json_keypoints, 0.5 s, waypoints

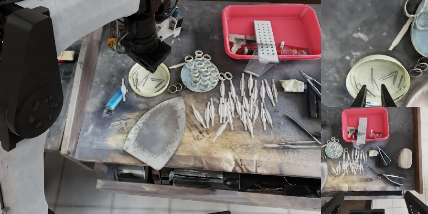R 271 -296 298, 46 0 -89, -1 -100 0, 95. L 396 72 40, 3 -2 -100, -61 -79 0, 23. Camera 54 0 551, 41 6 -91, 8 -100 -4
{"right": {"points": [215.4, -296.1, 404.8, 271.3, -239.1, 298.4, 269.9, -353.7, 298.0]}, "left": {"points": [392.0, 74.7, 160.4, 383.0, 55.1, 40.4, 409.4, 89.0, 40.5]}}

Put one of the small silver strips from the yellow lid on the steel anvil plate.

{"left": {"points": [397.7, 73.3, 148.2, 390.1, 53.1, 28.3, 416.1, 87.3, 28.5]}}
